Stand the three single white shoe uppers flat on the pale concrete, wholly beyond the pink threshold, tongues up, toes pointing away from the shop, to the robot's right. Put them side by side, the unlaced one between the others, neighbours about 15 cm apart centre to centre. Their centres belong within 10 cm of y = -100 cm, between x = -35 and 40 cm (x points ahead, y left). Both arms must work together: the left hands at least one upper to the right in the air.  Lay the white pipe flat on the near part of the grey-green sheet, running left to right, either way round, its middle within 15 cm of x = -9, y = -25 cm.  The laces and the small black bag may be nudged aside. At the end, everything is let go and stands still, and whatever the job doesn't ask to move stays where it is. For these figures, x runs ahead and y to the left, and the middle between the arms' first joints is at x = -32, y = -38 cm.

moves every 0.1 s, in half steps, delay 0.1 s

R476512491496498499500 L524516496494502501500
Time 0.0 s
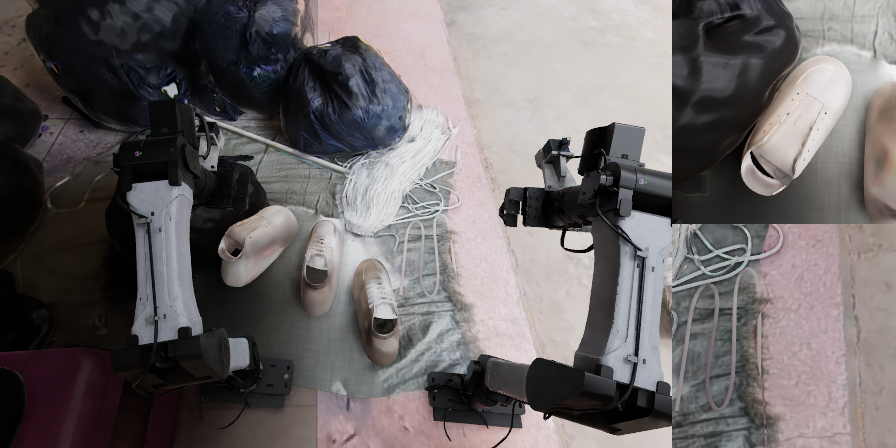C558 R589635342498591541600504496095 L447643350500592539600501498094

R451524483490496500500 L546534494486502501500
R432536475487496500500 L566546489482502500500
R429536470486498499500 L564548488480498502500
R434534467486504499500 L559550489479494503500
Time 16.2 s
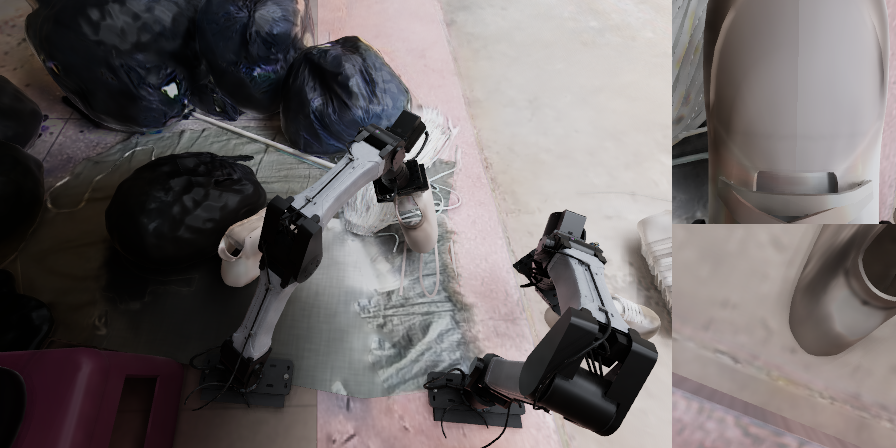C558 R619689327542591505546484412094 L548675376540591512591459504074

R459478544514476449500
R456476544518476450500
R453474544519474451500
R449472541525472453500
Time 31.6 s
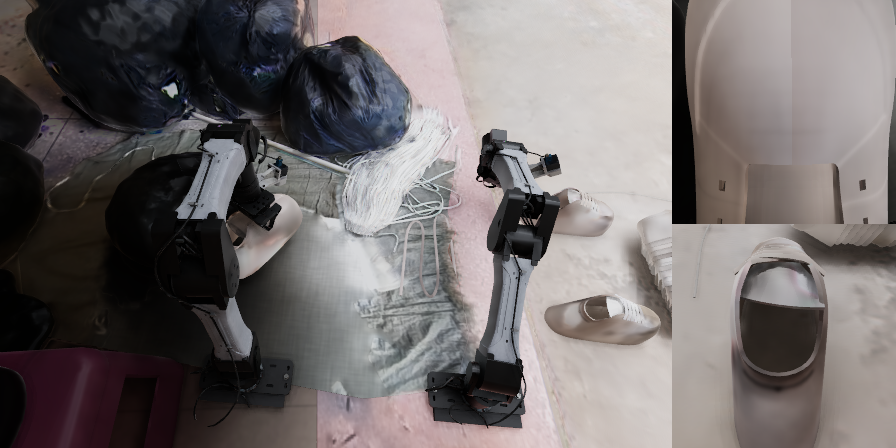C558 R639691395582557494494498400094 L454679358494600495580502440084

L507470498
L505478497
L504482498
L506484499
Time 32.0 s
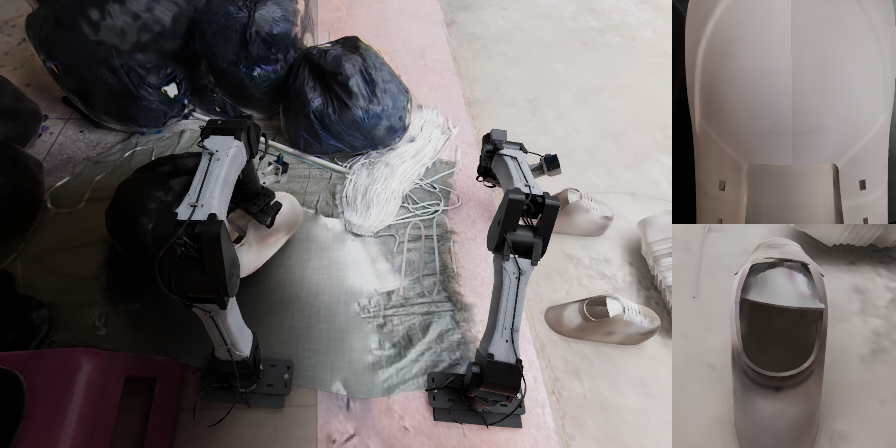C558 R639690395582556494494498400094 L454677358494600494580501440084

L504484501
L504484501
L504486501
L503490500
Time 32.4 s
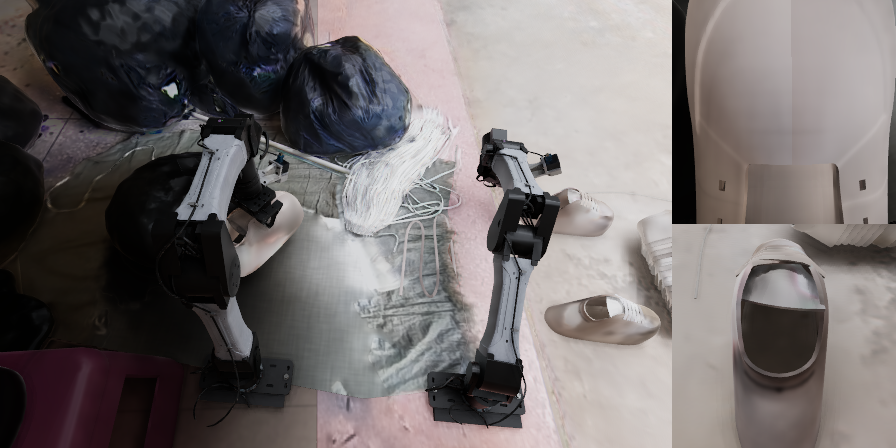C558 R639690395582556494494498400094 L454676358494600495580502440084

L501494498
L500494500
hold
hold
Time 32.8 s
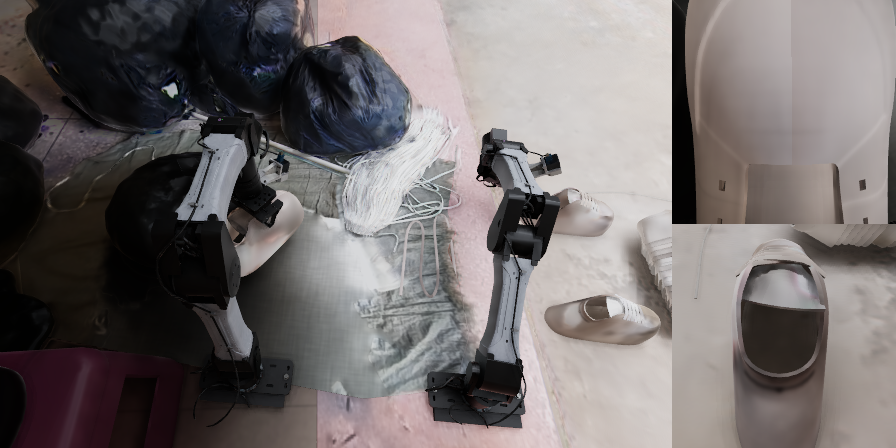C558 R639690395582556494494498400094 L455676358494600494580502440084

hold
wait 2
R479490488489488504500 L527494504504494495490
R459478474478476508500 L555490509505488491490
R439470460471466510500 L578488515504484485490
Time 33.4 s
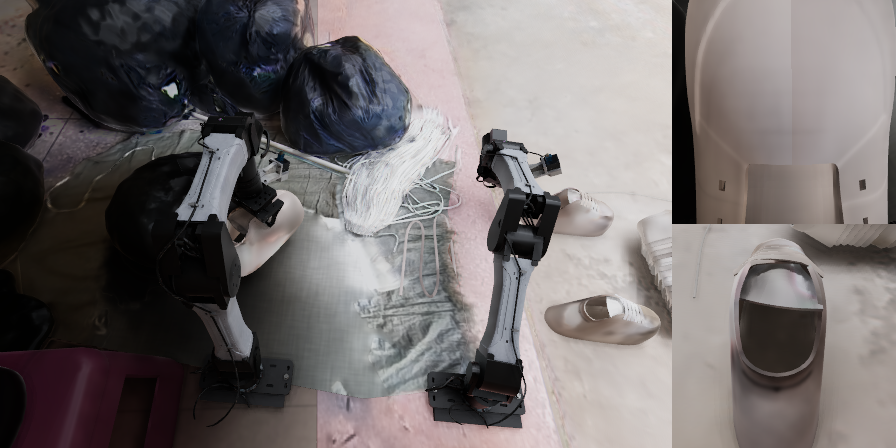C558 R638690393582557494496495400094 L456675358494600495581502441084

R430462463471460510500 L588486518504480483490
R428470464474458510500 L587490517501476480490
R432484460471456510500 L588498516498474480490
R435496457471456510500 L588504516497472479490
